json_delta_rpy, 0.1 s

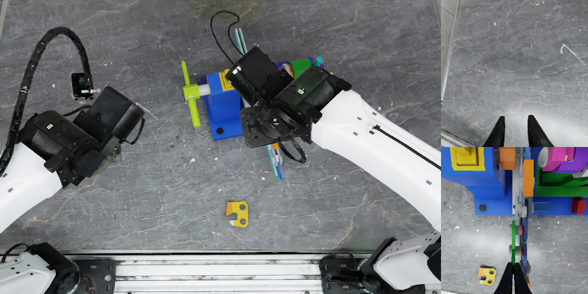R 266 -85 148, 27 5 -96, 21 -98 1, 4. L 241 241 153, 42 33 -84, 19 -94 -27, 26. Camera 3 6 815, 32 -1 -95, -1 -100 1

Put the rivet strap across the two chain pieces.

{"right": {"position": {"x": 1.0, "y": -2.6, "z": 0.0}, "grip": 0.00}}
